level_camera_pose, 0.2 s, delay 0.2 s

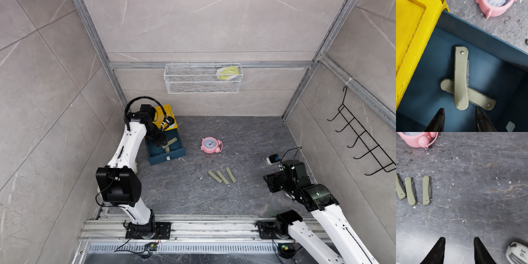R 323 707 324, -16 77 62, 97 0 26, 33. L -186 658 497, 22 93 28, 72 4 -69, 33. Camera 875, -1 76 65, 100 1 0
R581677331484577562597500526033 L453664374522593528572504431033

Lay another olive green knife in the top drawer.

R581677331483577562597500526033 L457650372509595531595501470033
